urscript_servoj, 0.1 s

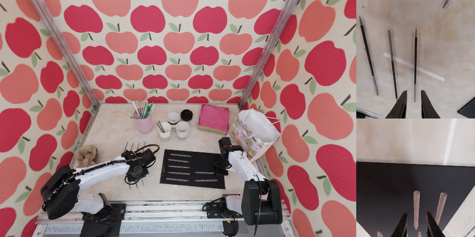R joints 1 73 41 -57 -10 94, 185 -272 42, 0 17 -99, -100 5 1, 24. L joints -49 82 48 -54 -6 -75, 163 148 40, 9 6 -99, 43 -90 -1, 18. Camera -114 -48 890, 63 -2 -78, -1 -100 1
servoj([0.0192, 1.2818, 0.7185, -1.0001, -0.1788, 1.6395]) # right
rq_move(190) # right
servoj([-0.8512, 1.4362, 0.8318, -0.9501, -0.0980, -1.3096]) # left
rq_move(205) # left

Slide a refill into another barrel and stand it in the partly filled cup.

servoj([-0.0003, 1.2888, 0.6696, -0.9357, -0.1828, 1.6194]) # right
rq_move(189) # right
servoj([-0.8448, 1.4614, 0.7849, -0.8712, -0.0972, -1.3010]) # left
rq_move(203) # left
